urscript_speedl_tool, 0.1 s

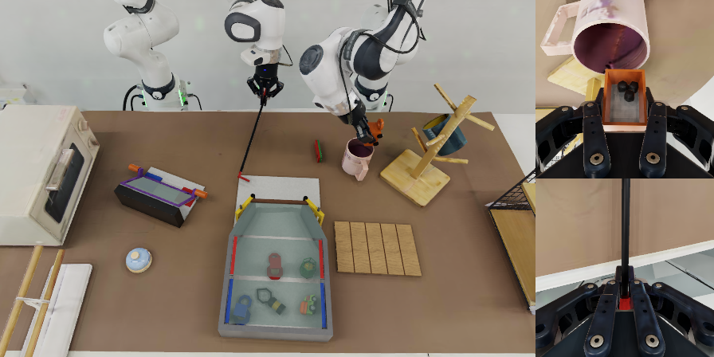R -4 846 938, -7 99 -15, -98 -4 20, 9. L 313 747 691, 61 79 6, -5 -3 100, 43. Camera 886, 1 82 58, 100 -1 0

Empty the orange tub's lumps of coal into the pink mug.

speedl(in_tool([0.000, 0.000, 0.000, 0.00, 0.00, 0.00]), a=5) # right
rq_move(255) # right
speedl(in_tool([0.018, -0.002, -0.010, -0.01, -0.46, -0.02]), a=5) # left
rq_move(247) # left
